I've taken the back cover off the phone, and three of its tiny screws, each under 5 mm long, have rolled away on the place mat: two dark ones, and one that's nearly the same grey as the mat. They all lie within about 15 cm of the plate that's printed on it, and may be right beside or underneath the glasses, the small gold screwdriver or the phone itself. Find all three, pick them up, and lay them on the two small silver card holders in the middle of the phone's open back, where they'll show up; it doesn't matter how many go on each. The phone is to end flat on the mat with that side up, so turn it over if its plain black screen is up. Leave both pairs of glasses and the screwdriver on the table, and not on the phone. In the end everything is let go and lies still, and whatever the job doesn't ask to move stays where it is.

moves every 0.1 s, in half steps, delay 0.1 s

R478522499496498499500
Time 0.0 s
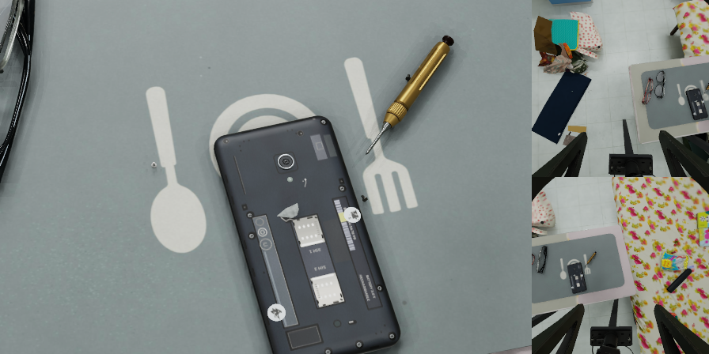C564 R576593324498589546600502501092 L424591318501588548600497504093

R457542501488494499500
R443556501487494498500
R463534503492498497500
R464536502492502497500
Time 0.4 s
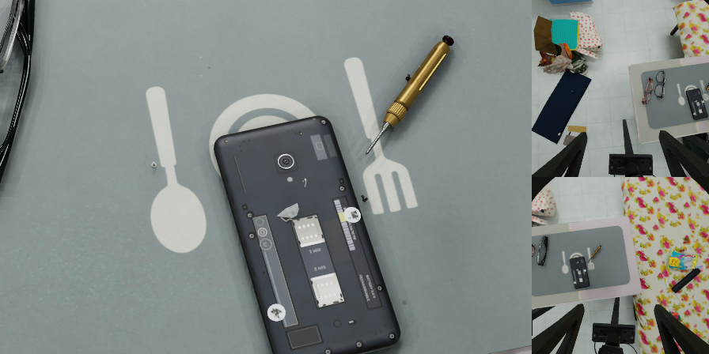C564 R569600324495592539600503506092 L424591318501588548600497504093

R458542504492500497500
R443556504488498496500
R463540503491502496500
R464542506491502496500
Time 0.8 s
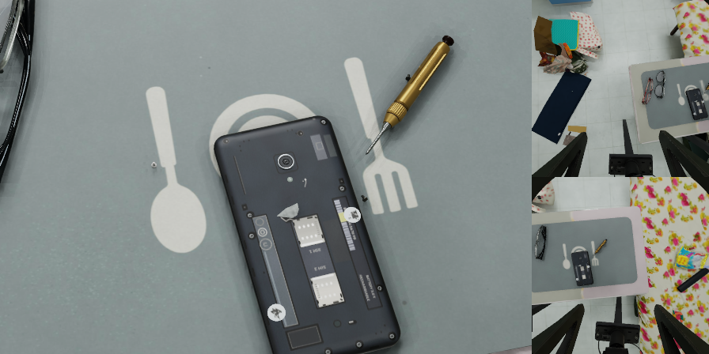C564 R561608323495595532599502510092 L424591318501588548600497504093

R458546507491502496500
R445558505487498498500
R462544505490500497500
R462544505490500497500
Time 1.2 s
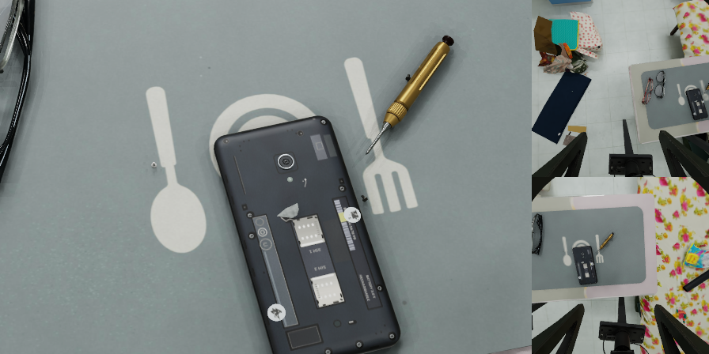C564 R553616324495597525599501513092 L424591318501588548600497504093

R454546506491500496500
R442560505488496496500
R460544504490500497500
R462544502490500497500
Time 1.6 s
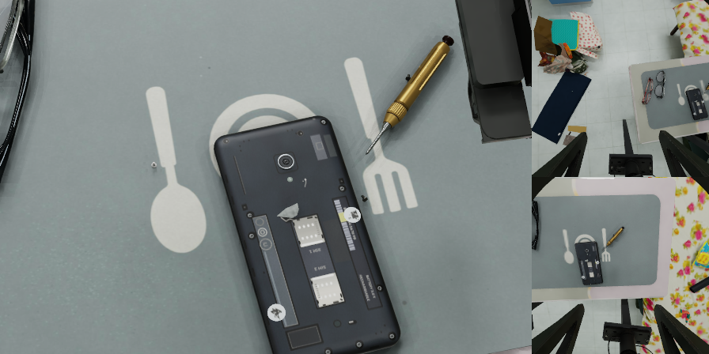C564 R545624324496598518599501516092 L424591318501588548600497504093

R452546505491498499500
R440560504488496496500
R459546502490498497500
R457546501490500497500
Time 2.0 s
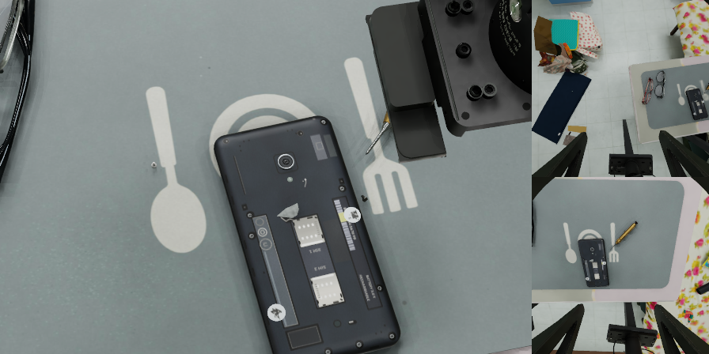C564 R538632325497599511598501519092 L424591318501588548600497504093

R450548504491498499500
R436560503487496498500
R454544502488498499500
R455540505490498500500
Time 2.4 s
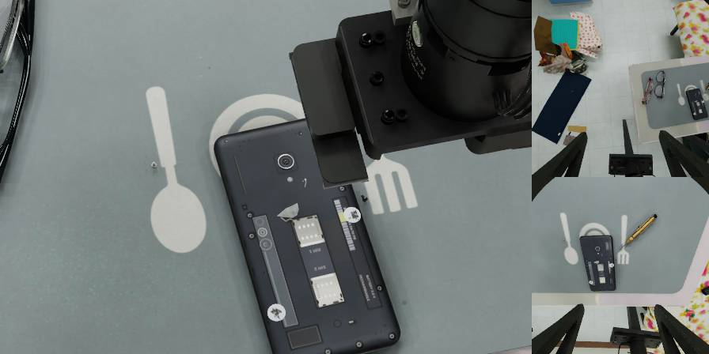C564 R531641324500600503598499521092 L424591318501588548600497504093

R451534509493496503500
R445536512492496504500
R450528511495496507500
R461520514500498507500
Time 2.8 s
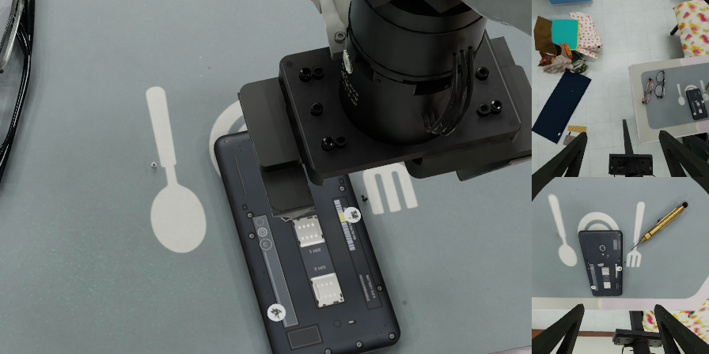C564 R526649324503600495597498524092 L424591318501588548600497504093

R469516512504500508500
R475518511504500505500
R481520506
R487524498
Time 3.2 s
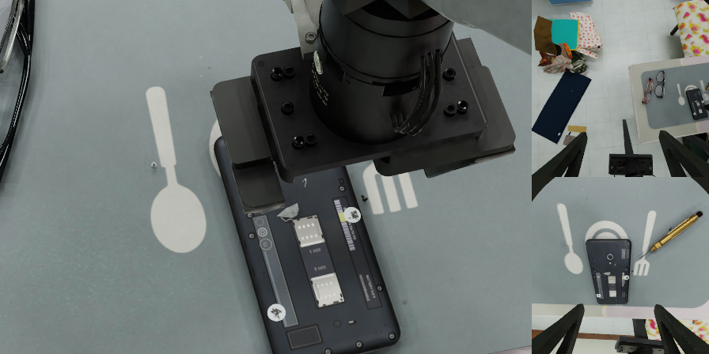C564 R523652326501600497597500524092 L424591318501588548600497504093

R488526496
R489524495
R488526496
R489522495
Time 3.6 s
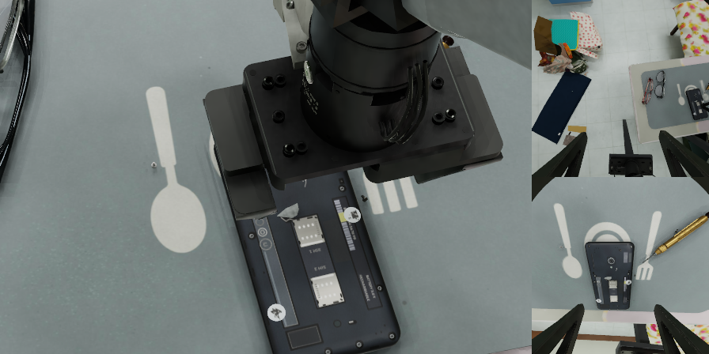C564 R522654326500600497597500524092 L424591318501588548600497504093

R491516496
R492510494
R491508496
R491508496
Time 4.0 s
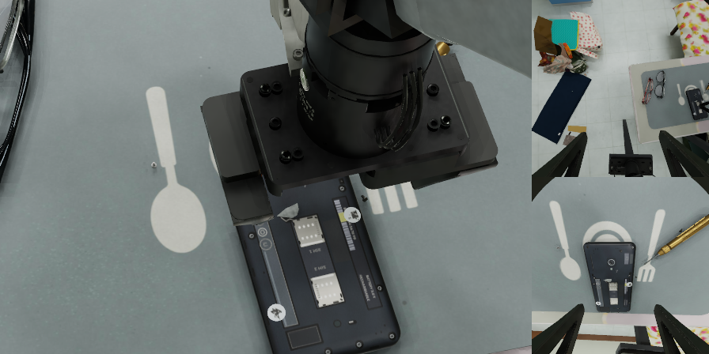C564 R522656326501600497597500524092 L424591318501588548600497504093

R491508496
R492508497
R492508497
R493506495
R492506497
R492506497
R494506498
R494506498
R494506498
R494504498
R494506498
R497504498
R497504498
R497504498
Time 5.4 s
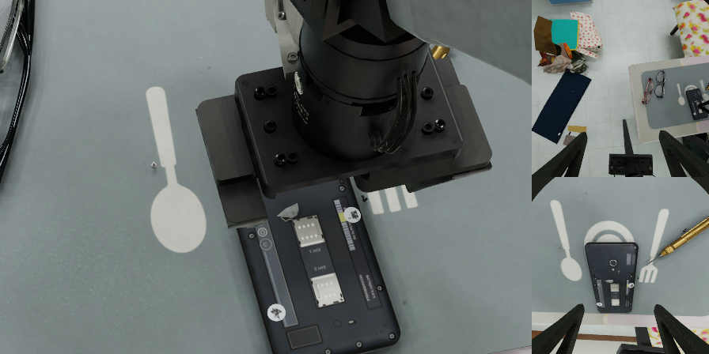C564 R521656326500600496597500524092 L424591318501588548600497504093

R497502498
R497502498
R496502499
R497502498
R497502498
R497502498
R496502499
R493510495
R491518491
R490524486
R490526486
R492530487
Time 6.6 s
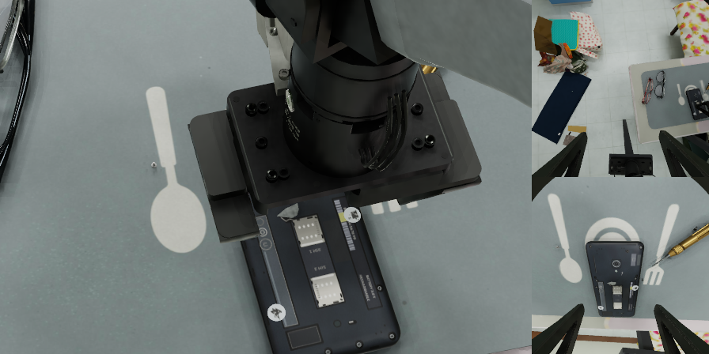C564 R520659324500600497597501525092 L424591318501588548600497504093

R495532489
R500532490497502498500
R500530493
R501526496
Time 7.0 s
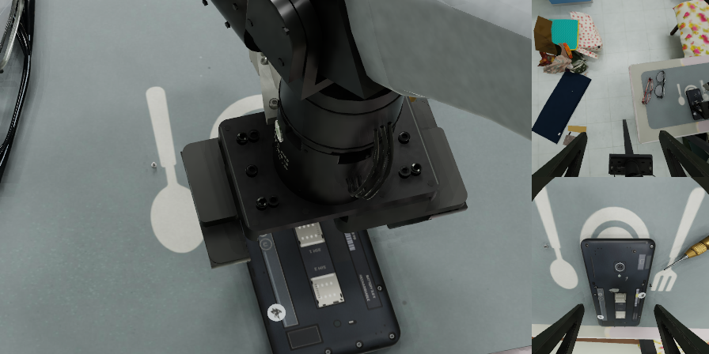C564 R519664323500600496597501524092 L424591318501588548600497504093

R501516496497500498500
R501514496
R500516497
R500518497
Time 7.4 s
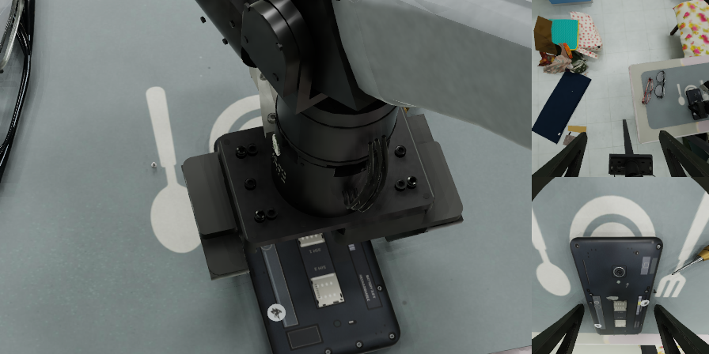C564 R520667322501600495597500524092 L424591318501588548600497504093

R500520497
R501522496497500498500
R501522496
R501522496
R501522496
R501522496
R501522496
R501522496
R501522496
R501522496
R501522496497500498472
R501522496497500498472
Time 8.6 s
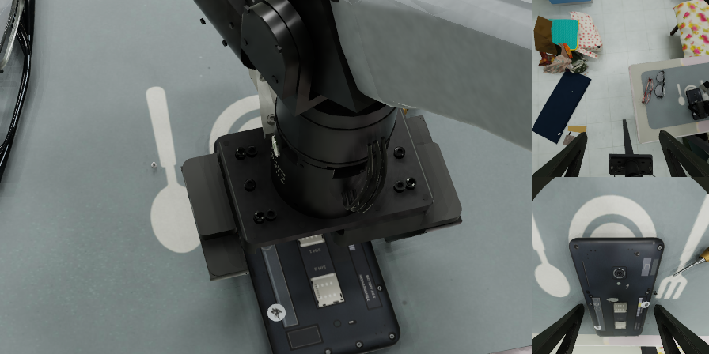C564 R519667322500600495597501524085 L424591318501588548600497504093

R508520496498500496486
R508520496496500495491
R508520496496500495491
R508520496496500495491
R508520496
R508520496
R508520496
R508520496
R508520496
R508520496
R508520496
R508520496
R502494504504500501490
R497466510513500507490
R483464503508512503490
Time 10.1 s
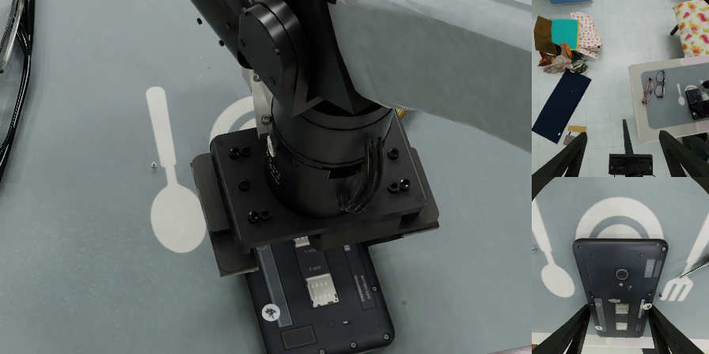C564 R518668322499600495597502524075 L424591318501588548600497504093

R470460498503520500490
R469462502503520500490
R472476515506516502490
R486496517504510501490
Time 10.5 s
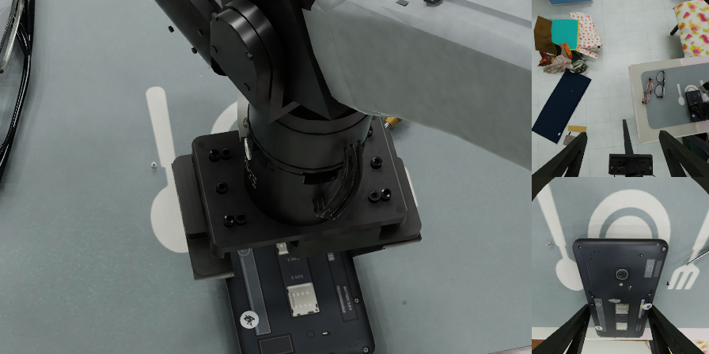C564 R515665321500600494598501518075 L424591318501588548600497504093

R492508511503506500490
R492504511
R492502511
R495504511
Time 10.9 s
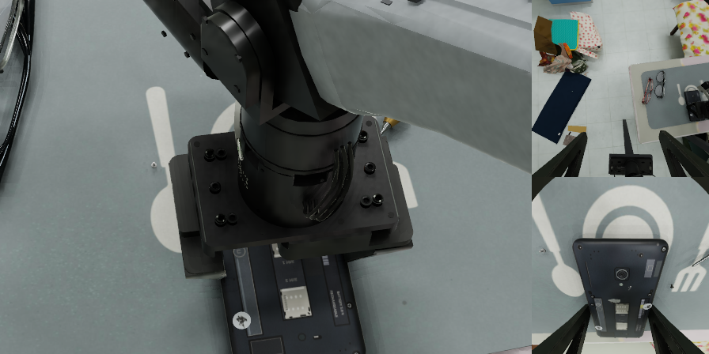C564 R515667321500600494599501515075 L424591318501588548600497504093

R497510508
R500514503500500497490
R503514500
R502514501
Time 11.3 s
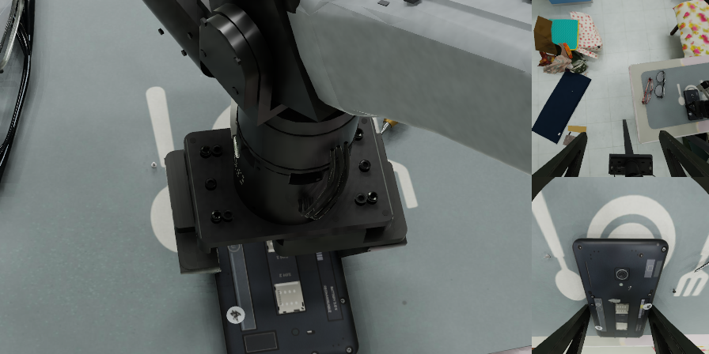C564 R514667321499600495599502514075 L424591318501588548600497504093

R502514501
R502514501
R503514500
R503514500
R502514501
R502514501
R503514500
R503514500500500497514
R503514500500500497514
R500514500500500497510
R494516498
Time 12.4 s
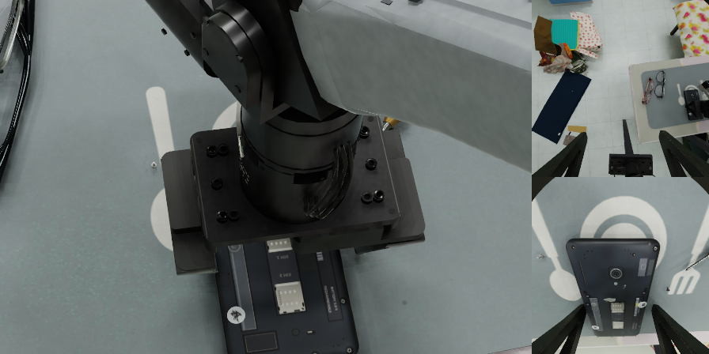C564 R516667322502600495599499514086 L424591318501588548600497504093

R494516498
R494516498
R493516500497500500506
R494516498497500500506
R491516499
R488518499
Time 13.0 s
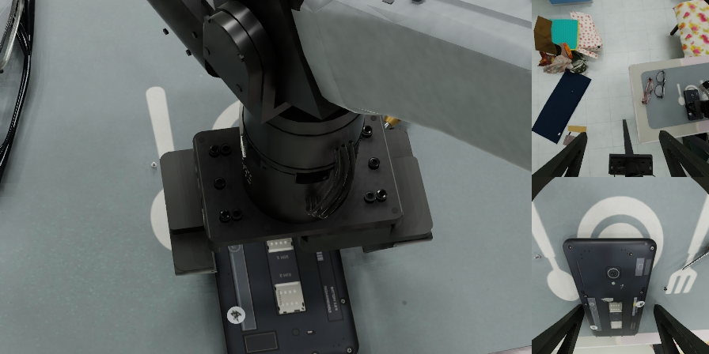C564 R516667322502600496599498514091 L424591318501588548600497504093

R488518499
R488518499
R486500502503500507500
R481480509507500510500
R480448510511500513500
R479414512512500514500
R487390515513498512500
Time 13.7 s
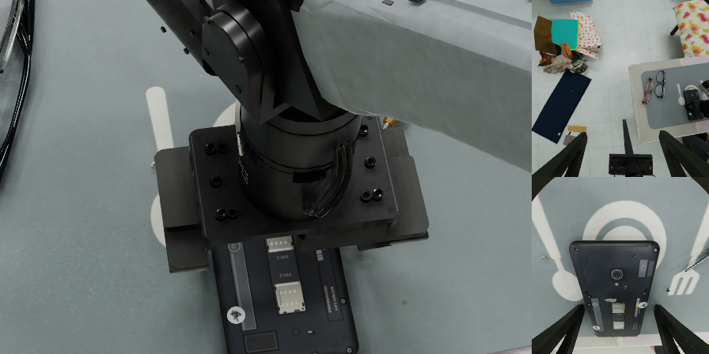C564 R515666322501600496599500514092 L424591318501588548600497504093

R487378528516498512500
R502400541521488512474
R522426548523478512474
R540450554526468509464
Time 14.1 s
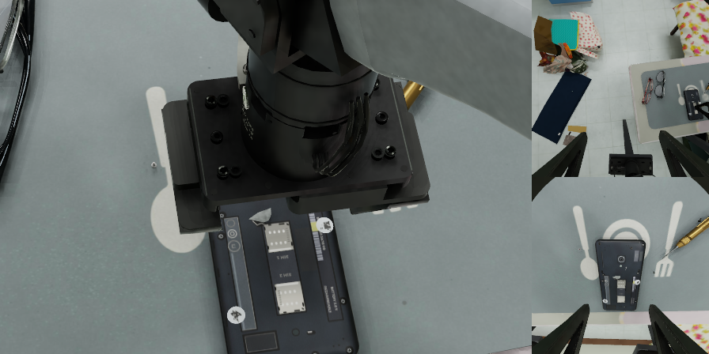C564 R515654323498600500599502516073 L424591318501588548600497504093

R552462554527464507475
R553480546525460506465
R555490537523458502476
R544508521510468497488
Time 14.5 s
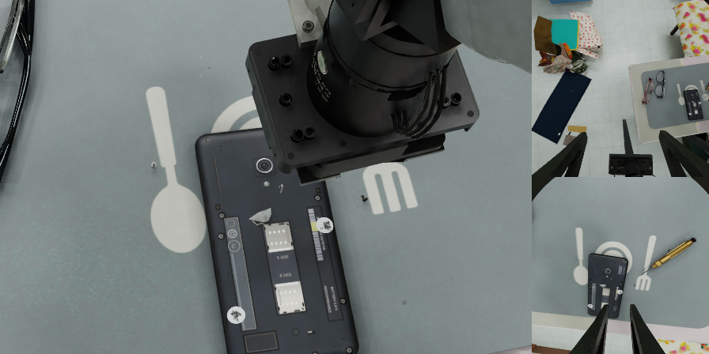C564 R522652331492599510595505530025 L424591318501588548600497504093

R530516509497478493500
R518516506495486494500
R514526505492490494500
R512524504492494494500
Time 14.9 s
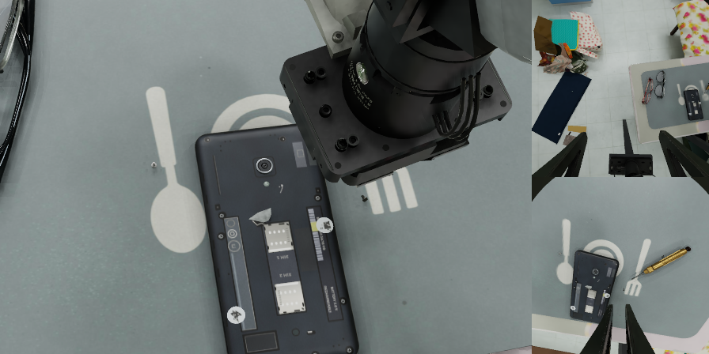C564 R526656332494599509592502540018 L424591318501588548600497504093

R510520503493496495500
R509514504495498497500
R509510504
R509512504497498498500
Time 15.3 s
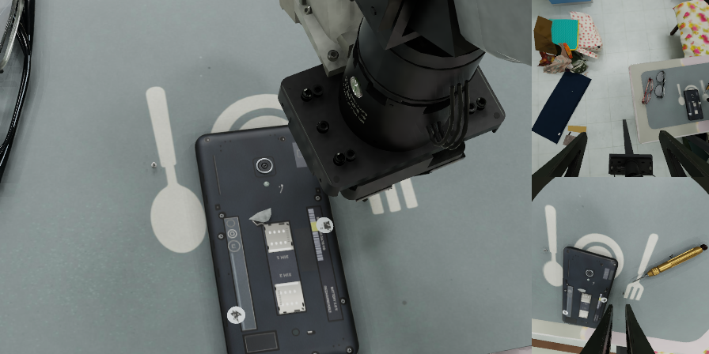C564 R526660331496600504591502541018 L424591318501588548600497504093

R509514504495498497500
R509516504494498498500
R508508506
R507498507
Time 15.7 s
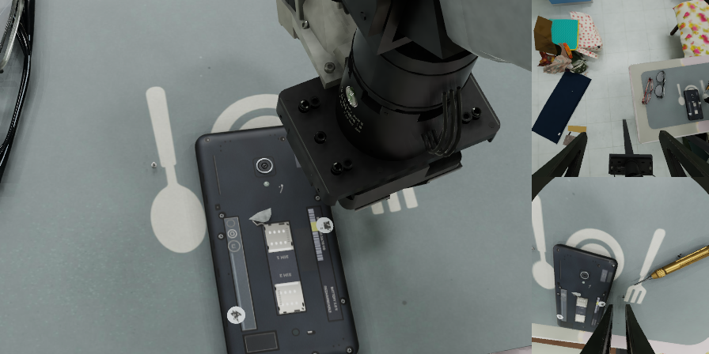C564 R527663331497600501591502541018 L424591318501588548600497504093

R506494509
R506494509
R506494509
R506494509
R504494508
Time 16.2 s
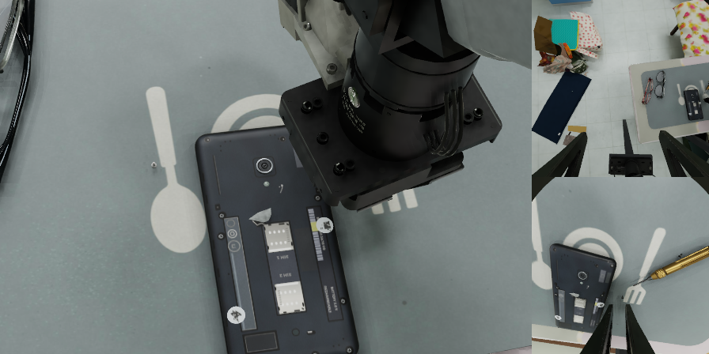C564 R527663331497600501591502541018 L424591318501588548600497504093

R500494507
R497494508
R497494508
R497494508
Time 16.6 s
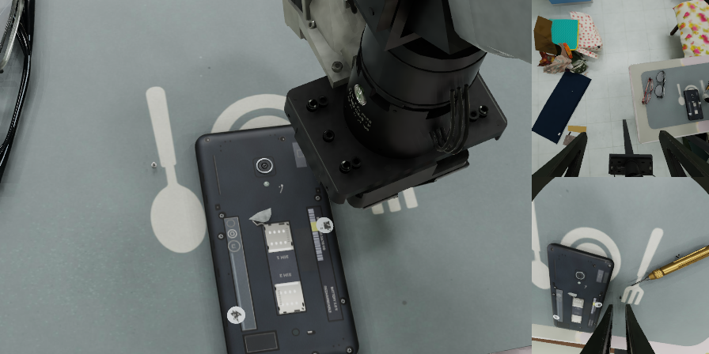C564 R527663331497600501591502542018 L424591318501588548600497504093

R497494508
R497494508
R497496508
R499498504
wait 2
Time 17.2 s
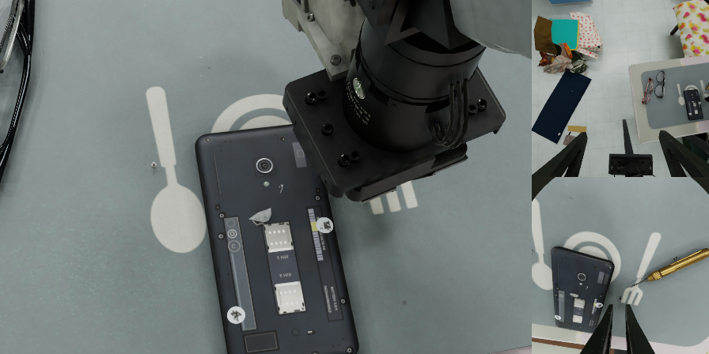C564 R527663332497600502591502542018 L424591318501588548600497504093

R504510501498500496500
R510520500496500492500
R510518500497500493500
R508518499497500493500
R508516499497500493500
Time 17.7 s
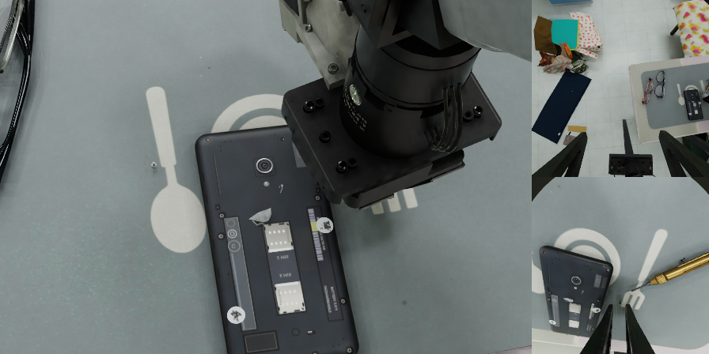C564 R527665331498600499591502542018 L424591318501588548600497504093

R509520494496500492500
R508514499497500493500
R508512499497500493500
R508514499497500493500
